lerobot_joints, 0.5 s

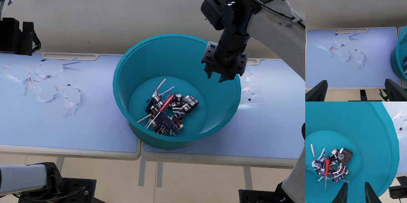R joints 31 107 103 -83 -3 48, 304 -121 168, 1 7 -100, -30 -95 -7, 28. L joints 13 77 99 -83 6 12, 278 356 307, 49 1 -87, -1 -100 -1, 92. Camera -72 7 719, 47 6 -88, 7 -100 -3
{"right_j1.pos": 30.8, "right_j2.pos": 107.2, "right_j3.pos": 103.1, "right_j4.pos": -83.3, "right_j5.pos": -2.6, "right_j6.pos": 48.4, "right_grip.pos": 31, "left_j1.pos": 12.6, "left_j2.pos": 77.2, "left_j3.pos": 99.0, "left_j4.pos": -83.4, "left_j5.pos": 6.0, "left_j6.pos": 11.8, "left_grip.pos": 100}

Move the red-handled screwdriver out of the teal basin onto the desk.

{"right_j1.pos": 39.1, "right_j2.pos": 130.5, "right_j3.pos": 123.2, "right_j4.pos": -85.7, "right_j5.pos": -12.3, "right_j6.pos": 68.0, "right_grip.pos": 30, "left_j1.pos": 12.6, "left_j2.pos": 77.2, "left_j3.pos": 99.0, "left_j4.pos": -83.4, "left_j5.pos": 6.0, "left_j6.pos": 11.8, "left_grip.pos": 100}
